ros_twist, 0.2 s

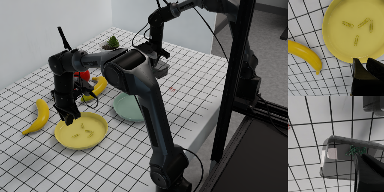R 393 -258 42, 3 0 -100, 100 -9 2, 7. L 401 267 88, 8 -1 -100, -97 25 -8, 19. Camera -249 799 776, 44 -67 -59, -83 -55 1

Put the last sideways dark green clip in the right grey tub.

right_twist: {linear: {x: -0.016, y: -0.004, z: 0.015}, angular: {x: 0.01, y: -0.06, z: -0.18}}
right_gripper: {position: 0.020}
left_twist: {linear: {x: 0.000, y: 0.000, z: 0.000}, angular: {x: 0.00, y: 0.00, z: 0.00}}
left_gripper: {position: 0.020}
